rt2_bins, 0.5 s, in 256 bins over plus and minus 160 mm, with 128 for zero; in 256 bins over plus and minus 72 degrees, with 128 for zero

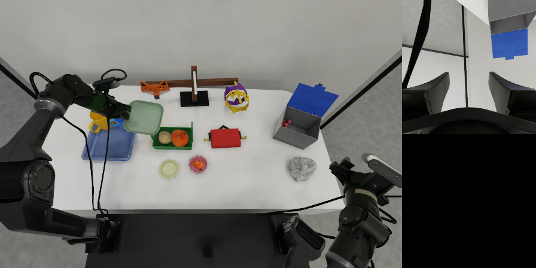R 169 -443 330, 68 -55 -48, 65 76 5, 61. L 369 271 261, 22 -32 -92, 14 95 -29, 2. Camera -4 5 859, 46 -1 -89, 2 -100 2

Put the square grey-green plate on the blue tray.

0 128 128 128 128 128 128 99 123 220 59 122 136 134 255
